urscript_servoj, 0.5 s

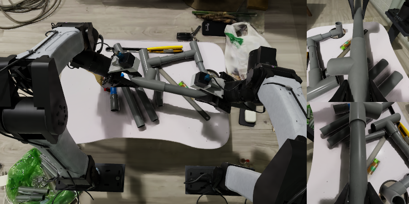R joints -11 85 48 -53 -43 -90, 250 -131 101, 14 67 -73, 98 -20 0, 27. L joints 1 112 72 -69 56 111, 290 63 107, -18 -83 -53, -98 20 3, 33. Camera 53 -5 734, 26 2 -96, 3 -100 -2
servoj([-0.1936, 1.4884, 0.8415, -0.9171, -0.7534, -1.5712]) # right
rq_move(183) # right
servoj([0.0128, 1.9584, 1.2563, -1.2098, 0.9773, 1.9440]) # left
rq_move(167) # left

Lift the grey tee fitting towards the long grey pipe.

servoj([-0.1134, 1.4661, 0.8704, -0.9066, -0.7885, -1.4960]) # right
rq_move(255) # right
servoj([-0.0107, 1.9604, 1.2535, -1.2287, 1.0439, 1.9421]) # left
rq_move(255) # left
